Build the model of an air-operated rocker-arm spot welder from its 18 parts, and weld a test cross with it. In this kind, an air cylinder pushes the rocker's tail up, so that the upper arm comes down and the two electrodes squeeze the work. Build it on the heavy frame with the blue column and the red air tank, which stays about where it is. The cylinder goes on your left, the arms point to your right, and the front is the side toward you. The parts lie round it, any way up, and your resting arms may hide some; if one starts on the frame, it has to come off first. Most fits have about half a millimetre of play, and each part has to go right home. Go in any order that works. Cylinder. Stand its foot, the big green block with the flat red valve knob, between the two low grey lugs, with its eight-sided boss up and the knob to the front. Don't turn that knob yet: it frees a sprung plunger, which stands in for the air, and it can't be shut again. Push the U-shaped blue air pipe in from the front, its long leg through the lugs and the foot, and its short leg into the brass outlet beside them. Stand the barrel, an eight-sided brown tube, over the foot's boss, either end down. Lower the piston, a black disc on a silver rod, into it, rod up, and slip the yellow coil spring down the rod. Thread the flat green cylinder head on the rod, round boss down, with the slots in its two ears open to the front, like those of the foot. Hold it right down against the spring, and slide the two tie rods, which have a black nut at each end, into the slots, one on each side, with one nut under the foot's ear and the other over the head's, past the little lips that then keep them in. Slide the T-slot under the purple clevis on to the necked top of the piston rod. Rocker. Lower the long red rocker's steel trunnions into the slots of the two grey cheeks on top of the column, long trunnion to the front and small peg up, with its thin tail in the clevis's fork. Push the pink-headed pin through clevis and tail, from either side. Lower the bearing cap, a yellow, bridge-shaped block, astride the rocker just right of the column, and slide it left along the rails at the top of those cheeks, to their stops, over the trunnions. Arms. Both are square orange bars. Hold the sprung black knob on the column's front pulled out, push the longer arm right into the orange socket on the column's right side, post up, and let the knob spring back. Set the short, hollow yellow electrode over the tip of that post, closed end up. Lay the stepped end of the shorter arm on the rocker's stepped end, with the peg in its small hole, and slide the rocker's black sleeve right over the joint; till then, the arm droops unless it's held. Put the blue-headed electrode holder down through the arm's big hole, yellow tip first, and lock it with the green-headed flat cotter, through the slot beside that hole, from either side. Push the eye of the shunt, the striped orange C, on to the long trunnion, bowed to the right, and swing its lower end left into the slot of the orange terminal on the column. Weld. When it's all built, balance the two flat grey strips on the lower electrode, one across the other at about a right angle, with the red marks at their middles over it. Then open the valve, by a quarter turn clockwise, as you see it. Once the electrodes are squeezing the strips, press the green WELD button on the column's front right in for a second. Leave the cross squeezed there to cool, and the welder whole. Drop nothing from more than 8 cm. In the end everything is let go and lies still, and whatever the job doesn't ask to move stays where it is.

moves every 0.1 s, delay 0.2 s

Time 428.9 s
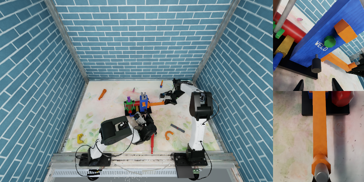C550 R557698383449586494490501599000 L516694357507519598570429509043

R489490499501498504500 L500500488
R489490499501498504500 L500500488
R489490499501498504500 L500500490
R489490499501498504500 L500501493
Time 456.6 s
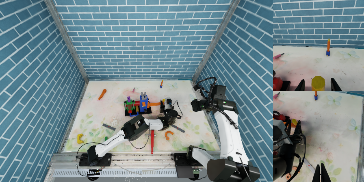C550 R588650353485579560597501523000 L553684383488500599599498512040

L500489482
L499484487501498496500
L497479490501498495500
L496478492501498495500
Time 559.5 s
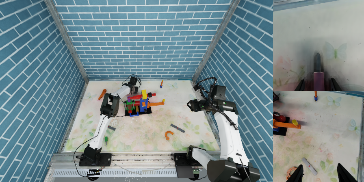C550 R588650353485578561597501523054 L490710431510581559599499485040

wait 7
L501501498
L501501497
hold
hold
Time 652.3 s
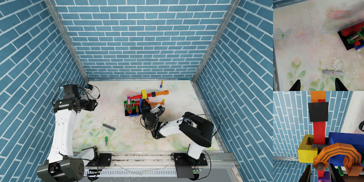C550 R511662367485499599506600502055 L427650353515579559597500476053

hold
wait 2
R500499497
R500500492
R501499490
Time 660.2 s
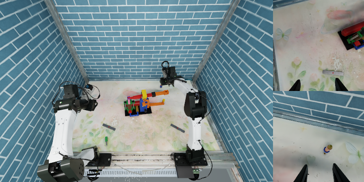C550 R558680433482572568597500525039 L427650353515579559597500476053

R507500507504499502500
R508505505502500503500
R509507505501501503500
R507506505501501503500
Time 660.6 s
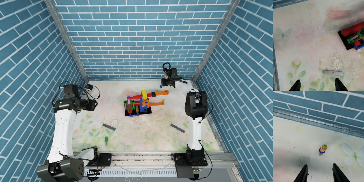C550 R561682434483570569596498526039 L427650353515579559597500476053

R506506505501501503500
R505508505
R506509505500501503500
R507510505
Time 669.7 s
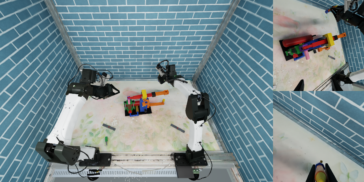C550 R546662431469558575582476552013 L469630359566563541573434483042

R481431473524488497490 L537482485485505485500
R481431471525488497490 L536482484484506486500
R482432469525488498490 L536481484483506486500
R484435468525489498490 L534481483483506487500
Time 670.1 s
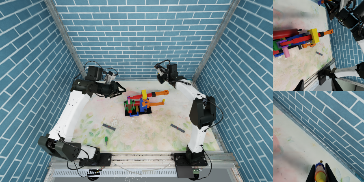C550 R541651424463550578574465557013 L480625357575558531563423488042

R484436466525489499490 L534482480482507488500
R484437464526489499490 L533482479482507489500
R484439463526489499490 L532483479482507489500
R486439461526489499490 L530485479485508491500
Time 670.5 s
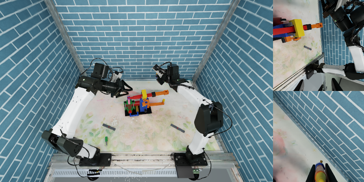C550 R536641414457542580567455559013 L490620354583552520554416496042

R487440459527489499490 L529486480487508493500
R489442458526490500490 L528486483490509494500
R490444456527490500490 L520490487493507495500
R491446455527490500490 L511495490494504497500
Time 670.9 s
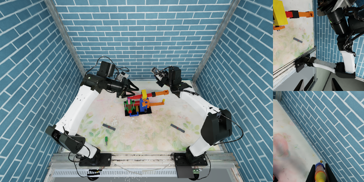C550 R532633403451532581559444558013 L499616349587548508548412503042

R492449455527490500490 L505497493496503498500
R494450454528490500490 L504497494497502498500
R495452452528491501490 L504497494498503498500
R496454451528491501490 L503497494498503498500
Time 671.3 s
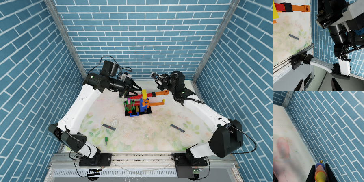C550 R528626391444522580552434554013 L502615348588546505546411506042

R497456450528491501490 L503497495499503499500
R500457449529492501490 L502498496
R501460450528492502490 L501499498
R503463448528492502490
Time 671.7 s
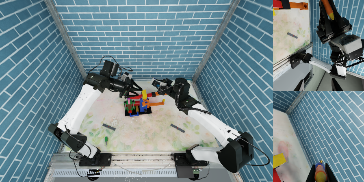C550 R526621377438511578546425547013 L503614347589545503545411506042

R504465448529493502490
R505468449528493503490
R506469449529494504490
R509469449530494505490
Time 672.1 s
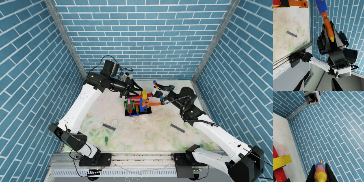C550 R526618363432499573541417537013 L503614346589545501545411506042

R509471451529495505490
R503471453530494507490
R496474455531492509490
R489481464527492509490
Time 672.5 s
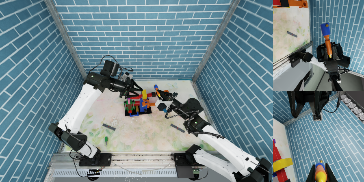C550 R527617350427486567539411523013 L503614346589545501545411506042

R486484472524492510490
R487481476521493510490
R490481478519494510490
R498477480517496510490
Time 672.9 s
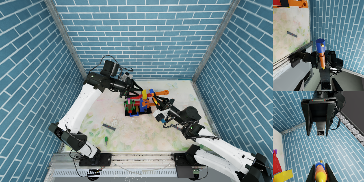C550 R519620342421474555539409514013 L503614346589545501545411506042

R502479482514497509490
R504483485512498508490
R503488486509498506490
R502491488508498505490
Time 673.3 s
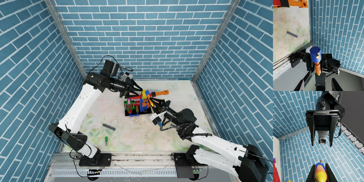C550 R515619339419469550541409510013 L503614346589545501545411506042

R503491488507498505490
R503492488507498505490
R503493488506498505490
R504491489507499505490
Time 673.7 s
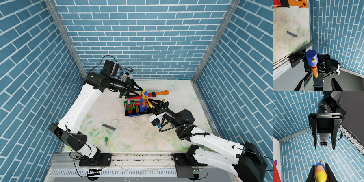C550 R513621338418469548541409510013 L503614346589545501545411506042

R506488490507499505490
R508486491507500505490
R508485491507500506490
R508485491507500506490
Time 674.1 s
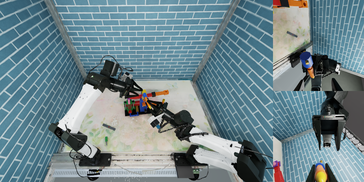C550 R512623337417470547540409511013 L503614346589545501545411506042

R508485491507500506490
R508485492507500505490
R507486494506500504490
R505489495504500503490
R502496498
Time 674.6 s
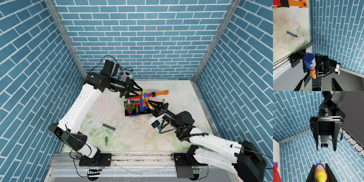C550 R513621336418466546542410508013 L503614346589545501545411506042

hold
R499503501
R499503502
R499503502
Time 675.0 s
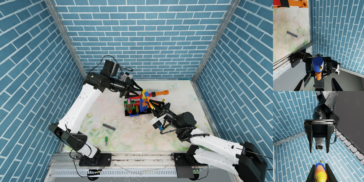C550 R514618335419462544545411505013 L503614346589545501545411506042

R499503502
R499503502
R499503501
R499503501
R499503501
R499503501
R499502501
R499503501
R499502501
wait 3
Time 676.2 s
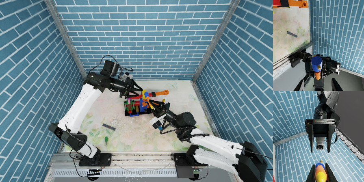C550 R514619335419463545544410506013 L503614346589545501545411506042

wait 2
L504503500
L508505499501499500500
L511508500501498500500
L513510499
L512506498502498499500
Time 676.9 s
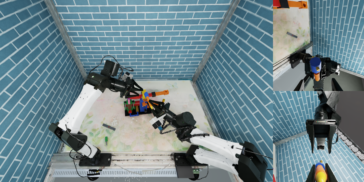C550 R514619335418463545544410506013 L504615346589546502545411506042

L512502498503498498500
L510500498503498498500
L508498498503499498500
L507497498503499498500
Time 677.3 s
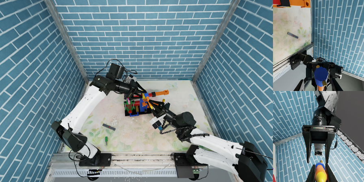C550 R514619335418463545544410506013 L509620347588547502546412507042

L506498497503499498500
L507501496
L507501496
L504498496
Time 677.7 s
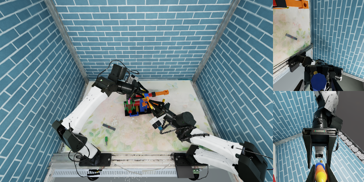C550 R514619335418463545544410506013 L512620347589546503546411507042

L501496497
L499496497
L499496496
L499497496
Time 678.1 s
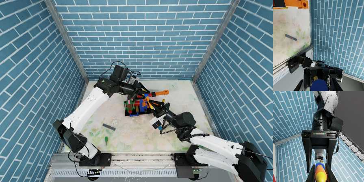C550 R514619335418463545544410506013 L513621347589546504546411506042

L499497495
L499497495
L499496496
L499496498
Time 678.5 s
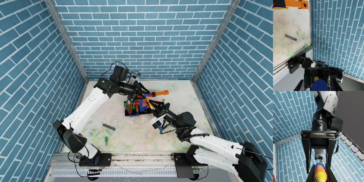C550 R514619335418463545544410506013 L513621347589546504545411506042

hold
hold
hold
hold
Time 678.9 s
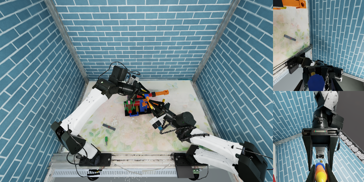C550 R514619335419463545544410506013 L513620346589545505544411505042

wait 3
L500501500499500501460
L500501501499500501460
L501501500499501500479
L501501500499501500479
L501501500499501500479
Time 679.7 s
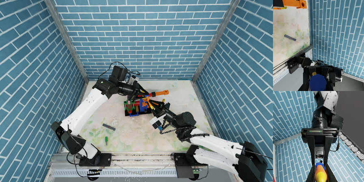C550 R514619335419463545544410505013 L513620346589545505545411505022

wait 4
R500500500500500500518
R500500500500499500518
R500500500500499500515
hold
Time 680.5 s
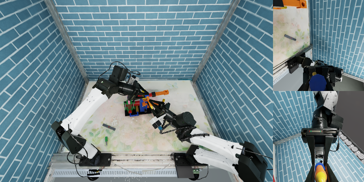C550 R514619335419463545544410505022 L513620346589545504545411506022

L499497500
L499497500
R507503496 L499497500
R513506493 L500497500
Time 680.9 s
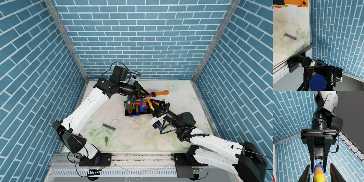C550 R514619335419463545544410506030 L513621346589545503545411506022

R513506494 L500497500
R514511493 L499497500
R512513495 L499498500
R513514494 L499498500
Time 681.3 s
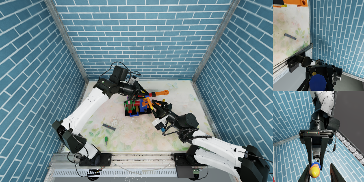C550 R517618333419461543545411505030 L513621346589545503545411506022

R508512496
R507512497
R506513498498501498500
R508514497498501498500
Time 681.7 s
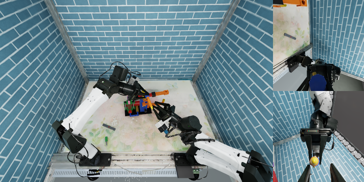C550 R520619331419460543546411505030 L513620346589545503545411506022

R508514497498501498500
R508515498497501498500
R505514500497501497500
R503514501497500497500
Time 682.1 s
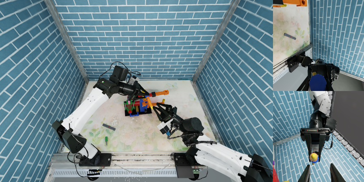C550 R523620330419460543546411504030 L513620346589545503545411506022

R501513502497500497500
R500513502497500498500
R500512501497500498500
R500512502497501498500
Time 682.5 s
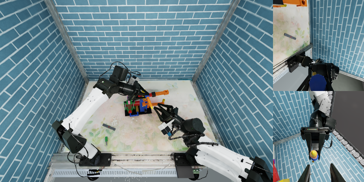C550 R524620329419460543546411504030 L513620346589545503545411506022

R500508501
R500504501
R501502501
R501501502
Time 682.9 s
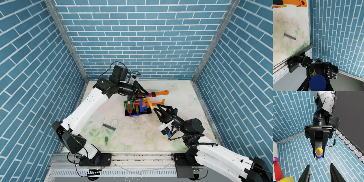C550 R524623329418462544544411506030 L513620346589545503545411506022

hold
hold
hold
hold
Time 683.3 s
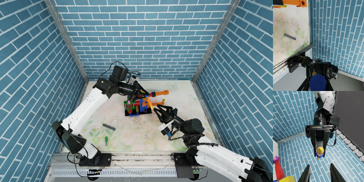C550 R524623330418463544544410506030 L513620346589545503545411506022

hold
hold
hold
R498505505496499498500
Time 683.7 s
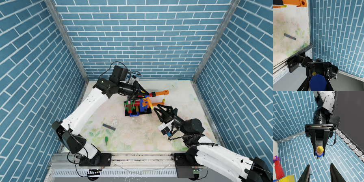C550 R524623330419463545544411506030 L513620346589545503545411506022

R497510510491499495500
R499508516486500494500
R501502520484500494500
R504495522483501496500
R506493522482502496500
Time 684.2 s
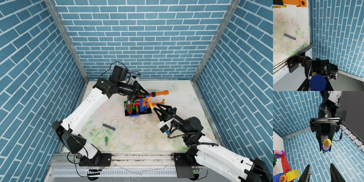C550 R524627334418471550540409513030 L513620346589545503545411506022

R510496522479503496500
R513496523477503496500
R519496521475505497500
R522496518473505498500
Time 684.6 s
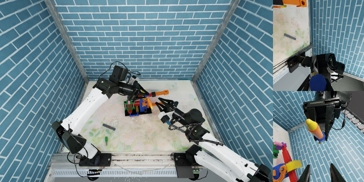C550 R528624343422483560538411525030 L513620346589545503545411506022

R525496513473506500500 L503501510508497503490
R527495509472507501500 L506502520515495506490
R528497504472507503500 L509502525518494507490
R529497500473508504500 L513505526517494507490
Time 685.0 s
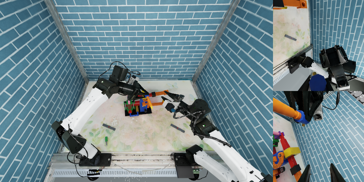C550 R538621351430499571541418539030 L513620347589546506546411503022

R528500497474508506500 L514511527514494508490
R527501496474509506500 L514513527512494509490
R526505496476510507500 L518510531516493509490
R525506497477511508500 L521506533520493510490
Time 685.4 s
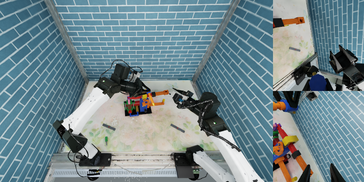C550 R549618353441513580550429549030 L516618352586548518550414490022

R523514500477511508500 L523504535522492511490
R523517503477512508500 L524503537523491512490
R522520503478513508500 L523502537524490512490
R522521503479514508500 L522501537524489512490
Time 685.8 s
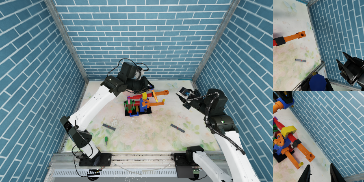C550 R559620354452527583562443554030 L522617359580551532558422478022

R522522502480514508500 L522499535525488512490
R523521502481515508500 L522497535525488512490
R523521501481515509500 L522496533525488511490
R522520499481515509500 L522495533526487511490
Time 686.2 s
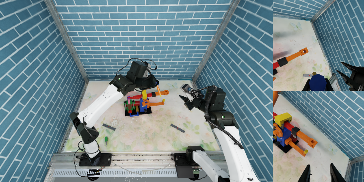C550 R568630356465546582575462554030 L530615367571548551569437464022

R522520497481515509500 L522497532526487510490
R521518494482515509500 L524497531527487509490
R521518493482515509500 L524501530526487509490
R521519492482516509500 L524504530526487509490
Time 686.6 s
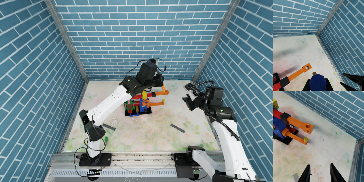C550 R575639357474559576585476548030 L536613373563542566577452457022

R520519490482516509500 L522511527524487509490
R519518488482516508500 L521519525522488509490
R518513490485514508500 L517527520518489509490
R516509494488512507500 L516532516514491509490
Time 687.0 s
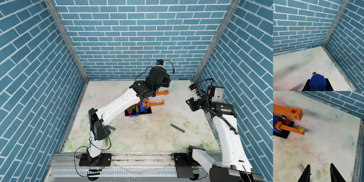C550 R583646355482571568593490535030 L543613379554529579584469455022

R509503496493508505500 L512530512510492507490
R502499498496504504500 L510526510508494506490
R498495498499501503500 L508524508506494505490
R498493499 L507524507505495504490
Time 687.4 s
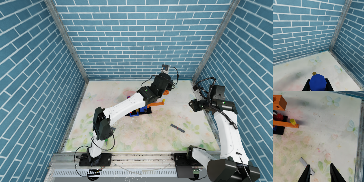C550 R589651354487579560597498524030 L547620382546522586588482457022

R498493499 L508527506504495504490
R498493500 L508529505503496505490
R497495500 L508529504502497505490
R496498500 L507529503500498504490
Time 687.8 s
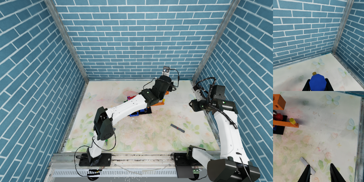C550 R589651353487579560597498523030 L548621383543518588590487459022

R496499500 L507528502499498504490
R497499500 L507529501498498504490
R498499500 L507529501498499504490
L507528501498499504490
